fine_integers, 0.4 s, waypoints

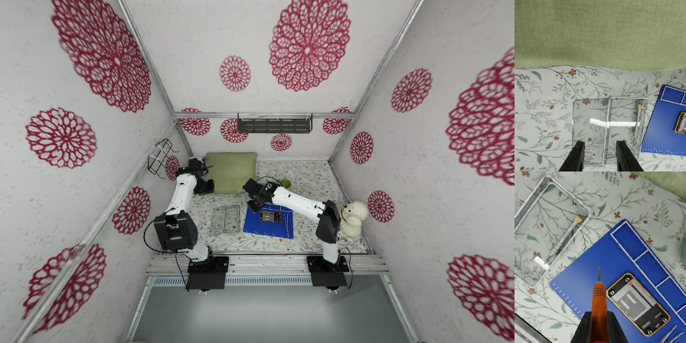R 258 71 156, 24 24 -94, 66 -75 -2, 14. L 330 321 189, 25 -17 -95, 11 -97 20, 30. Camera -127 64 887, 66 -1 -75, -1 -100 1
25767,7087,15648,-27714,-10464,-4671,1373,32994,32128,18887,29278,1988,3648,2971

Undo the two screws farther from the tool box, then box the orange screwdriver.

26415,13954,13962,-28395,-4939,-6794,0,33515,33017,20797,29324,1463,4451,3080
